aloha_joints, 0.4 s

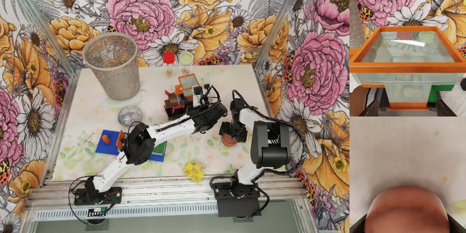R joints -3 94 50 -47 0 19, 251 -321 17, -1 0 -100, -38 -92 0, 83. L joints -63 143 125 -30 -73 -45, 399 -123 175, 94 26 -21, 26 -96 -2, 67. Camera -155 -19 937, 51 -2 -86, -4 -100 0
[-1.097, 2.493, 2.189, -0.530, -1.275, -0.780, 0.70, -0.055, 1.633, 0.866, -0.819, -0.005, 0.323, 0.87]

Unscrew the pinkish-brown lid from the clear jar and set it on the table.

[-1.096, 2.479, 2.169, -0.496, -1.273, -0.773, 0.69, -0.055, 1.633, 0.866, -0.819, -0.005, 0.323, 0.83]
